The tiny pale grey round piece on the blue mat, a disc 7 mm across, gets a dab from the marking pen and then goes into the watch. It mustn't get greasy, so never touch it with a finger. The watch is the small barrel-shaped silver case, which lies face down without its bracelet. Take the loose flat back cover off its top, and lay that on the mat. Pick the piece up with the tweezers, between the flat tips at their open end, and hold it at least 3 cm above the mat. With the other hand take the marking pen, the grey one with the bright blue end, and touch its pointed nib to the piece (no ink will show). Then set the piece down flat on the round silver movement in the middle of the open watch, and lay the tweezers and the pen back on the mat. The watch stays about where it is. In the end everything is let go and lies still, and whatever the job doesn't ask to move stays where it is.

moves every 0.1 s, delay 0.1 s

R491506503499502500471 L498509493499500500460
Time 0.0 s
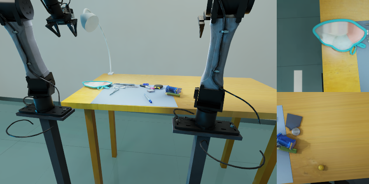C521 R580500424509589545598500481092 L407500456511588545598498481092

R482512506497505501471 L496519486498501501460
R474518509496508501485 L496529478496501501461
R472518511496513500500 L497529475498502502480
R478517511497515500500 L498523478500503502490
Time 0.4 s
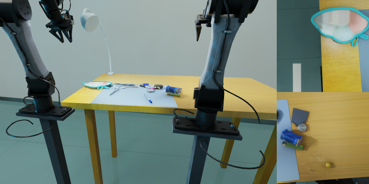C521 R572504426507591540598501481064 L407508451510592539598497482038

R479517512496518500500 L502525481500503502500
R479521513495519500500 L507528483500503502500
R475523514495520500500 L510532482499503502500
R474525513495520501500 L518531485499503502500
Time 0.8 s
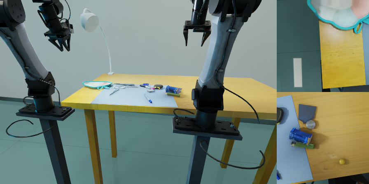C521 R562510429509594534596501472064 L408519443510594534598497479033

R475523513495521501500 L522528489499501502500
R475523513495520501500 L525528492499500502500
R474524513495520501500 L528526496498498501500
R473523513496519501500 L531523498498497501500
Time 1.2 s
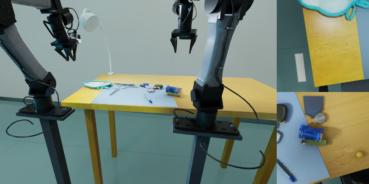C521 R551519433511596524591500459064 L416530438510596528596498472033

R473521513497519501500 L533521501498496501500
R472520514497519501500 L535522504497496502500
R472520514497518502500 L536522506496495502500
R472520515498518502500 L538520508496495502500
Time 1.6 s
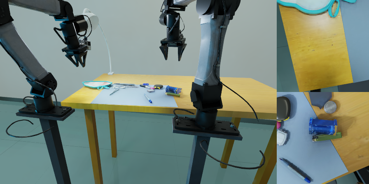C521 R541528436511598515584498446064 L428537437509597523595499469033

R471521514498518503500 L538518508497495502500
R470522513497517504500 L539516509497496502500
R468524513497517505500 L541511511498496501500
R468526511496516506500 L543510514499497500500
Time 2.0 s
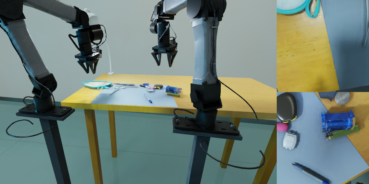C521 R532537440511599509576497435064 L440545437504599515595501469033

R468528510496516506500 L543511513499497500500
R469529510496516507500 L542513511498498500500
R478519507497512505500 L529507508
R481518506498511505500 L525508507499498500500
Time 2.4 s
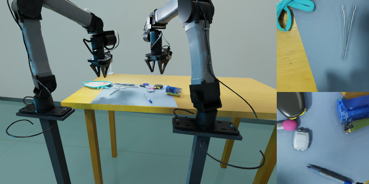C521 R524547443508600504566498425064 L453551440503599511595501468033

R483517505498510505500 L523508505
R484519504497509504500 L525511505498499500500
R485521501496508504500 L523511504
R488518499496507503500 L519507504498499500500
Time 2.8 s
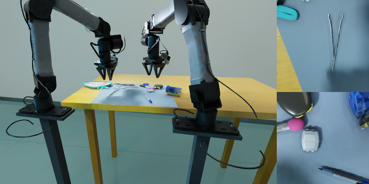C521 R520552446503600503559500420064 L459556441501600509595502469033

R491515497496506502500 L515505502
R494516495496504501500 L513505501
R496517493495503500500 L510506500
R497518492495503500500 L509507499498500499500
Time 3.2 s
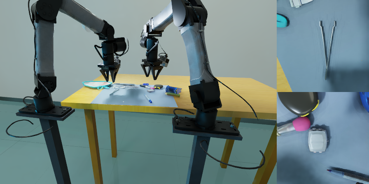C521 R517555447500600503555503417064 L462558442501600509595502469033

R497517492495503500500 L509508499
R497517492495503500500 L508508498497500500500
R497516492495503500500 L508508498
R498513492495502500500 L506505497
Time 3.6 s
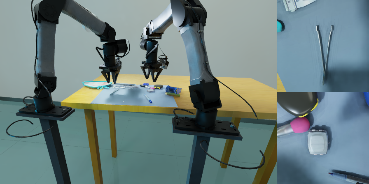C521 R517558448499600503554503416064 L463561443501600509595502469033

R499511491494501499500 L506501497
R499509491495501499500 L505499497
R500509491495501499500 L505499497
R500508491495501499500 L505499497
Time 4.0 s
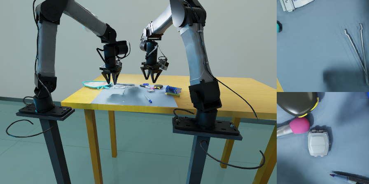C521 R517559448499600503553503415064 L464562443500600508595502469033

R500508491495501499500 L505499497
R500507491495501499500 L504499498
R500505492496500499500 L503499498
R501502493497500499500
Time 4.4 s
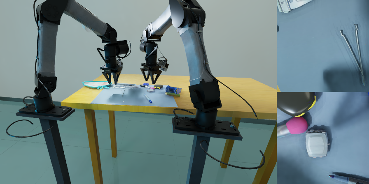C521 R516560447499600501552502415064 L465561443501600508595501469033

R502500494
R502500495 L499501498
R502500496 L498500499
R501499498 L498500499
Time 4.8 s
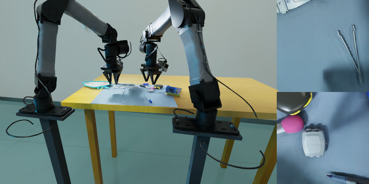C521 R516561446499600500552500415064 L466561443502600508595501469033

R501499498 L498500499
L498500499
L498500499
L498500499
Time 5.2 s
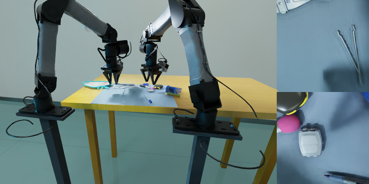C521 R516561445500600499552499415064 L466561443502600508595501469033

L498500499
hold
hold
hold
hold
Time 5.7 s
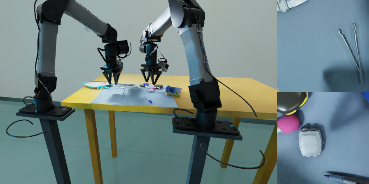C521 R516561445500600499552499415064 L465561443501600507595501469033

hold
R503508507500499500500 L505502501501497500500
R505515514500498500500 L509504501501493500500
R508527520501497500500 L516508502502487499500
R508535525502496501500 L520510502504483499500
R506532525504496502500 L523512505505479499500
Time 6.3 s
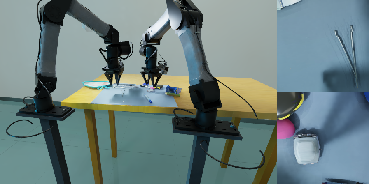C521 R517566446501600495553495415064 L468563442500600506597501475033

R503528521505497502500 L526512509507477498500
R500520516505497502500 L524513512509477498500
R499513514505498502500 L520513512509478498500
R500508513505498502500 L514509512508483498500
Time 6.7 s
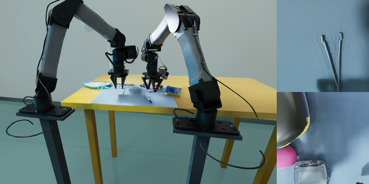C521 R519573448501600495554496416064 L474568441498600507600502493033

R500507512504498502500 L510509512508489498500
R500506511504498501500 L507509512507493498500
R500506511503499501500 L506510511507496498500
R501506510503499501500 L504512509506497499500
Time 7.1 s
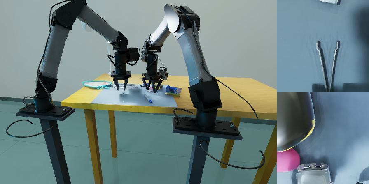C521 R519574449500600497555497417064 L477570442498600509600502504033

R501507510503499501500 L502512507505498500500
R501508510503499501500 L500512505504498501500
R501508510503499501500 L498512504504499501500
R501509510503499501500 L498511504504499501500
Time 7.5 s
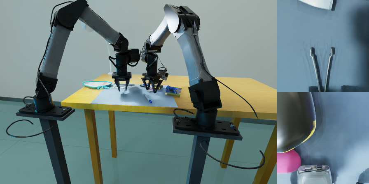C521 R518575449500600497555497416064 L478572443499599510600500505033

R501508509503499501500 L497511504504499501500
R501507509 L496511503504499501500
R501506509 L495512503503499502500
R501505510503499501500 L495512503503499502500
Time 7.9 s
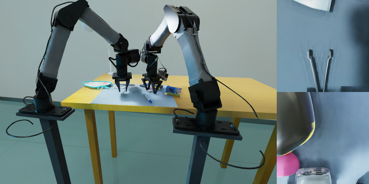C521 R518575449500600497555497416064 L479572444500599511600500505033

R501505510 L496511503503499502500
R501505508 L496509503504499501500
R501504508 L496508503504499501500
R501504506 L496508503503499501500
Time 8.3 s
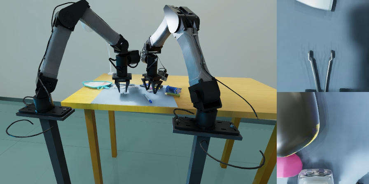C521 R518576449500600498556498417064 L478573443499599511600500505033

R501504506 L496507503503499501500
R501504506 L497506503503499501500
R501504506 L498504502
R501504505 L499502502
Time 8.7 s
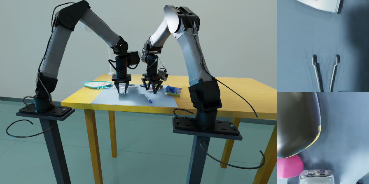C521 R518576450499600498556499417063 L477575444498599513600501506033

R501504505
R501504505
R501504505
R501502505
R500500505
R500498504
R499497504
R499495504501501500485
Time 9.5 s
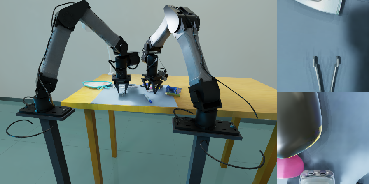C521 R518576450499600498556499417063 L477575444498599513600501506033

R498493504501501500485
R498493504501501500492
R499493504
R499493504
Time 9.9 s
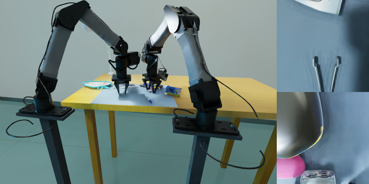C521 R518576450499600498556499417049 L477575444498599513600501506033

R498493504
R498493504
R498493504
R499494503
R500495500
R501497498
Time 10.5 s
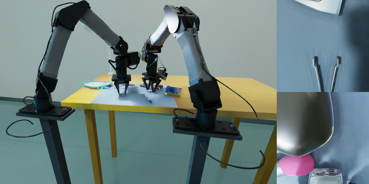C521 R518575452498600500556501417049 L477575444498599513600501506033

R501498497
R501498497
R501498498
R501499499
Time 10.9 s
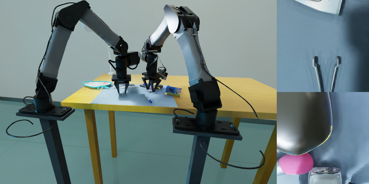C521 R518574451499600499556500417049 L477575444498599513600501506033

hold
hold
hold
L500500500500500500476
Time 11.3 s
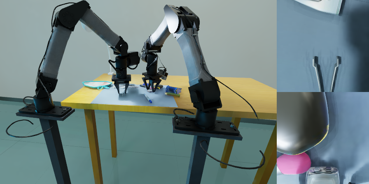C521 R518574451499600499556499417049 L477575444498599513600501506033

L500500500500500500476
L499500499500500501488
L498500498
L498500498
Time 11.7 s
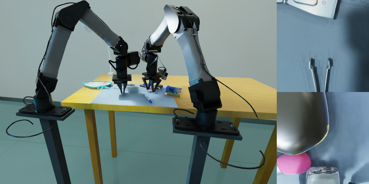C521 R518574451499600499556499417049 L478575445499599515600500506009

L498500498
L498500498
L498500498
L498500498
L498500498
L498500498
L498500498
L498500498
L498500498
L498500498
L498500498
L498500498
L498500498
L498500498
L498500498
L498500498
L499500498
R500499500 L498500498
R500498500
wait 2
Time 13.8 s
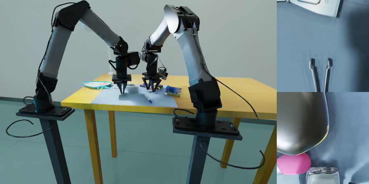C521 R518574451499600499556499417049 L478575444498599515600501506009

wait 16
R499499500500500500478
R499499500501500500478
R499499500501500500488
R500500500500500500495
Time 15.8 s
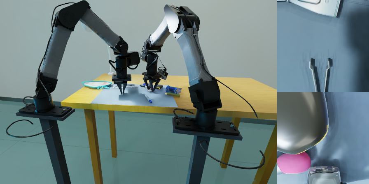C521 R518574451499600499556499417032 L478575444498599515600501506009

R500500500500500500495
R500501500500500500495
R500501500500500500505
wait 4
R500502500
R500502500500500500514
R500502500500500500511
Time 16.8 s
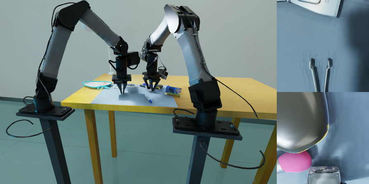C521 R518574451499600499556500417034 L478575444498599515600501506009

R500502500500500500506
hold
hold
hold
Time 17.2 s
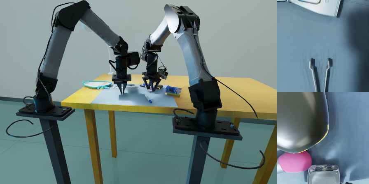C521 R518574451499600499556500417043 L478575444498599515600501506009

hold
hold
hold
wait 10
R500501499500500500483
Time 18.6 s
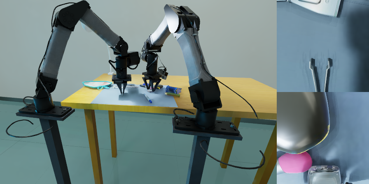C521 R518574451499600499556500417043 L478575444498599515600501506009

R500500499500500500483
R500500500500500500492
R500500500500500500495
R500500500500500500495
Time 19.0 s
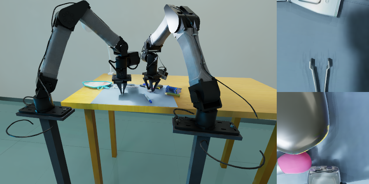C521 R518574451499600499556500417032 L478575444498599515600501506009

R500500500500500500495
R500500500500500500505
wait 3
R500500500500500500514
R500500500500500500511
R500500500500500500506
hold
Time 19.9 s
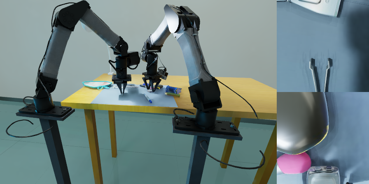C521 R518574451499600499556500417044 L478575444498599515600501506009

hold
hold
hold
R500498500
R500497500
R500497500
R500498500
hold
R500499500
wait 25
R500498500
hold
hold
hold
hold
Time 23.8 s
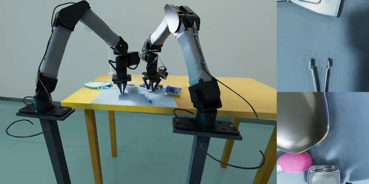C521 R518574451499600500556500417043 L478575444498599515600501506009

hold
R500500500499500500483
R500501500499500500483
R500500500500500500492
hold
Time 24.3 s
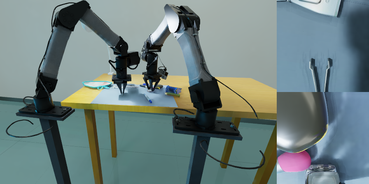C521 R518573451499600499556500417030 L478575444498599515600501506009

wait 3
R500501500500500500507
R500497500
R500492500
R501488496500498500500
R503483492500497500500
R504485488500493500500
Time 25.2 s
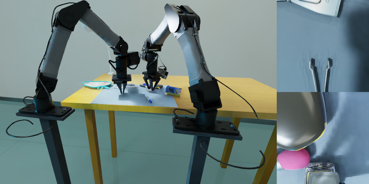C521 R518572451499600499556500417030 L478575444498599515600501506009

R506490483499488499500
R508499477497483499500
R510504474496481498500
R510505474497478498500
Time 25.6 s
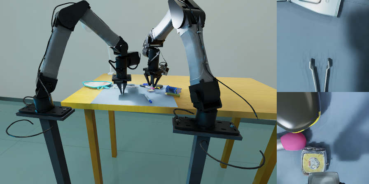C521 R520567447498600501563502422030 L478575444498599515600501506009

R509504475498476499500
R509504476499473500500
R509505478500472500500
R507507480501471500500
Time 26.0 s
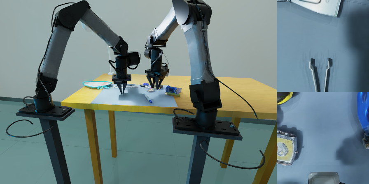C521 R523567438500600497577498437030 L478575444498599515600501506009

R506509482502472501500
R504509490502478501500
R502511494502482501500
R501513498503486501500
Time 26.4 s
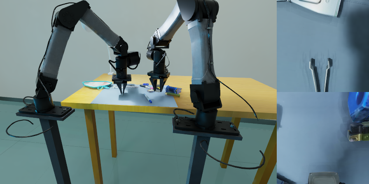C521 R525568432500600496589498455030 L478575444498599515600501506009

R501515496502488501500
R501513497502489501500
R500512501503492501500
R499512503503494501500
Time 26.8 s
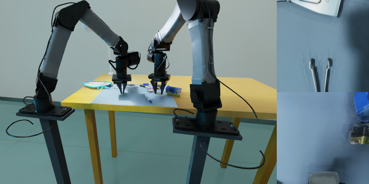C521 R526571429501600496593498464030 L478575444498599515600501506009

R499513503503496501500
R499514503502497501500
R499513503502497501500
R499511502501497500500
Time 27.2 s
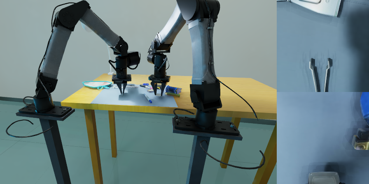C521 R526572430500600497594499466030 L478575444498599515600501506009

R499510502
R499510501
R500510501
R500510501
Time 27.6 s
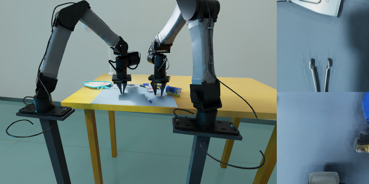C521 R526573430500600498594499466030 L478575444498599515600501506009

R500509499
R500508498
R500507498
R500505499
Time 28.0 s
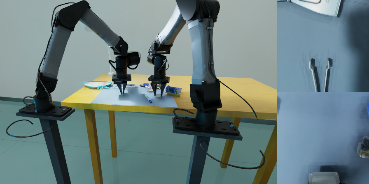C521 R526574430500600499595500468030 L478575444498599515600501506009

R500503499
hold
hold
hold
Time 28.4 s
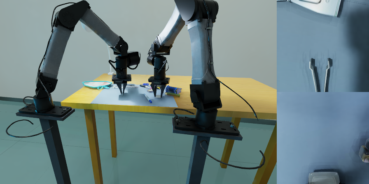C521 R526575430500600498595499468030 L478575444498599515600501506009

R500500499500500500514
R500500499500500500514
R500500499500500500508
hold
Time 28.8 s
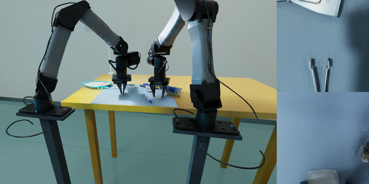C521 R526575430500600498595499468043 L478575444498599515600501506009

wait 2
R499494500
R500489500
R499482500501499500500
R498474499502498500500
R497469498505494500500
R495465499508490499500
R492465498510486499495
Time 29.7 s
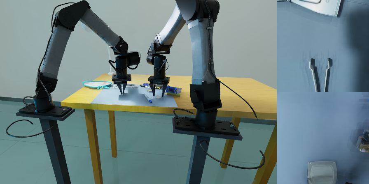C521 R526572429501600499596499471043 L478575444498599515600501506009

R492469494510484498495
R491474488510482498500
R490478484511481498500
R487481484513480499500
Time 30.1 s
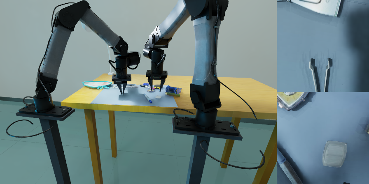C521 R522565427502600509599500487039 L478575444498599515600501506009

R485483488514481500500
R487485496513486501500
R488487501513488502500
R489488503512490503500
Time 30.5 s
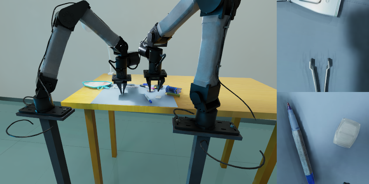C521 R518563420501599517600498507039 L478575444498599515600501506009

R489489501511491504500
R488487502511492504500
R490488505509494504500
R490488505509495504500
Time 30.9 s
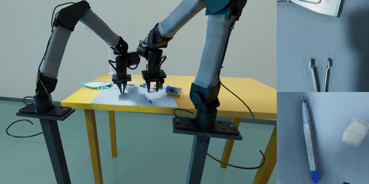C521 R516563418499597523599498516039 L478575444498599515600501506009

R491489504508495504500
R490489502509494504500
R490488503508495504500
R492488505507497504500
